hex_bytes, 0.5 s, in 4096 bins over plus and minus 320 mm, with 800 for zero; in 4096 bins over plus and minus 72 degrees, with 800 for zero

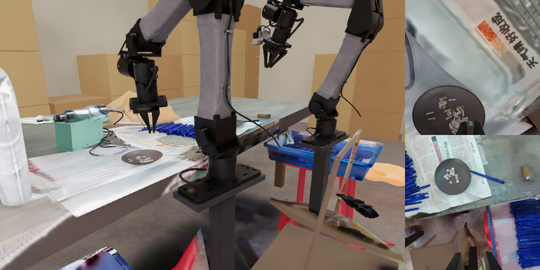R 258 7 1045, -26 91 31, 76 0 65, 24. L -153 181 741, 0 98 18, 98 -4 21, 8. Camera 267, 0 27 96, 100 2 0

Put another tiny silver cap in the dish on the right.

800800800800800800BAEA23AAE83A7C78C58E8F21
